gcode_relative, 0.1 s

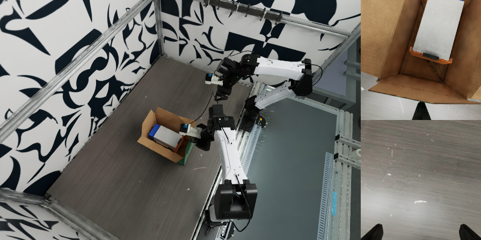R 217 -268 160, 34 6 -94, 18 -98 0, 84. L 216 65 186, 49 11 -86, 25 -97 2, 0. Camera 127 384 944, 22 -45 -87, -90 -44 0

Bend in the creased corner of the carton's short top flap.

T1 G91 G1 X0.0 Y0.0 Z0.0 A0.0 B0.0 C0.0 S84.2
T2 G91 G1 X0.1 Y-3.5 Z1.2 A0.2 B0.1 C-0.1 S0.0
